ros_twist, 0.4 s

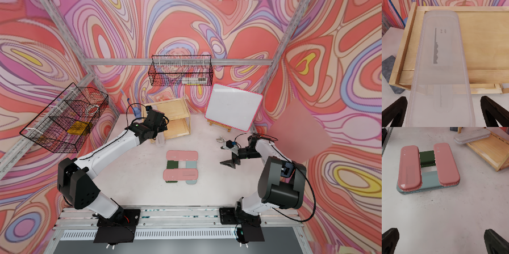R 275 -243 137, 17 83 -53, 98 -21 -1, 92. L 433 153 232, 77 20 -61, 25 -97 1, 92. Camera -50 -58 795, 63 -1 -77, -1 -100 0

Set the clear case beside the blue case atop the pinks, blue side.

right_twist: {linear: {x: 0.000, y: 0.000, z: 0.000}, angular: {x: 0.00, y: 0.00, z: 0.00}}
right_gripper: {position: 0.093}
left_twist: {linear: {x: 0.000, y: -0.001, z: 0.001}, angular: {x: 0.00, y: 0.00, z: 0.00}}
left_gripper: {position: 0.053}
